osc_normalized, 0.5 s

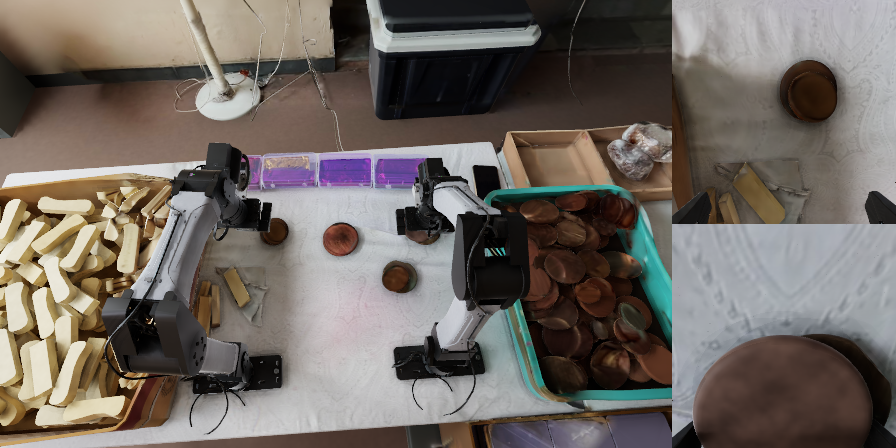R 330 -240 23, 13 0 -99, -4 -100 -1, 95. L 310 193 160, 25 -2 -97, -12 -99 -1, 94. Camera -86 -7 872, 47 -1 -88, -6 -100 -2

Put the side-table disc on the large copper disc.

[-0.001, 0.000, -0.001, -0.003, 0.002, -0.001, -1.00, 0.000, 0.000, 0.000, 0.000, 0.000, 0.000, -1.00]
